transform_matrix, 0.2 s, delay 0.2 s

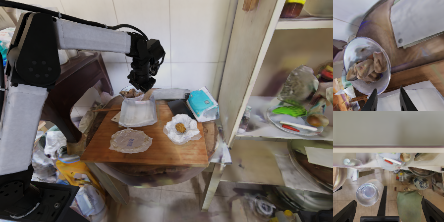R 277 -446 309, 47 0 -88, 0 -100 0, 92. L 455 194 90, 44 24 -87, -33 -85 -40, 29. Camera -90 -5 418, 76 13 -63, 12 -99 -6
right matrix: 0.885 -0.004 0.466 0.277 -0.004 -1.000 0.000 -0.446 0.466 -0.002 -0.885 0.309; gripper: 0.092
left matrix: 0.836 -0.334 0.436 0.455 -0.466 -0.851 0.241 0.194 0.290 -0.405 -0.867 0.090; gripper: 0.029

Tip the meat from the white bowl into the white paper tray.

left matrix: 0.832 -0.326 0.448 0.466 -0.465 -0.852 0.243 0.197 0.302 -0.410 -0.861 0.086
